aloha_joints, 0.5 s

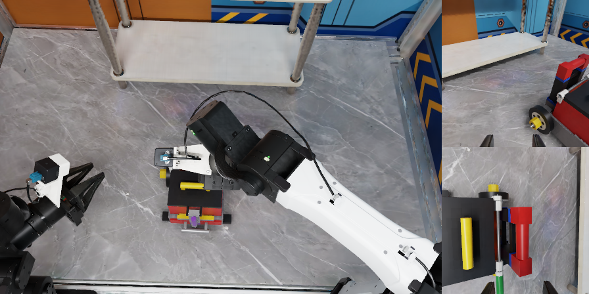R joints 50 86 85 -56 6 -45, 257 -24 221, 42 34 -84, 90 -2 44, 39. L joints 0 25 12 1 37 5, 235 200 180, 77 -61 -17, -62 -79 5, 31. Camera -43 -40 890, 43 -1 -90, 2 -100 2
[-0.005, 0.437, 0.203, 0.017, 0.653, 0.082, 0.32, 0.875, 1.505, 1.481, -0.976, 0.104, -0.786, 0.41]

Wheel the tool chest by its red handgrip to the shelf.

[0.332, 0.617, 0.304, 0.012, 1.187, 0.292, 0.33, 0.883, 1.547, 1.491, -0.961, 0.151, -0.790, 0.42]
